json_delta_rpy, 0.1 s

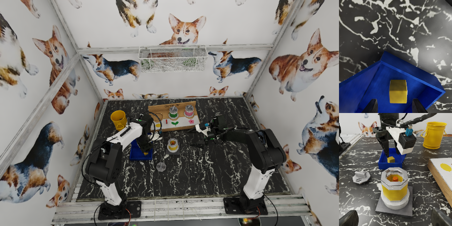R 325 -65 115, -5 98 -21, 100 5 1, 80. L 303 195 54, 4 -1 -100, -88 -48 -3, 41. Camera -119 58 878, 64 -1 -77, -3 -100 -1

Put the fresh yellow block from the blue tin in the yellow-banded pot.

{"left": {"grip": 0.46}}
